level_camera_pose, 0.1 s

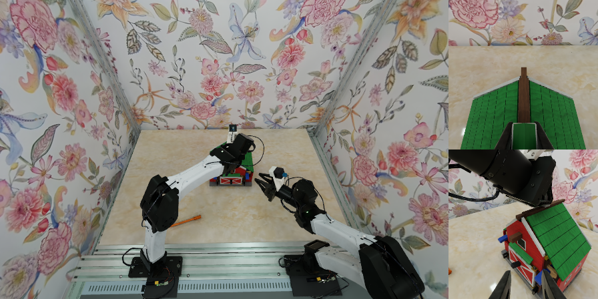R 153 671 416, -77 7 63, 63 0 77, 29. L 41 648 568, 0 54 84, 100 -1 0, 18. Camera 872, 1 76 65, 100 -1 0
R538668354423507563563500577029 L510662392500554584600499500018

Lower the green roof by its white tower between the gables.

R538668354423507563563500577030 L510664392501556583600499500000
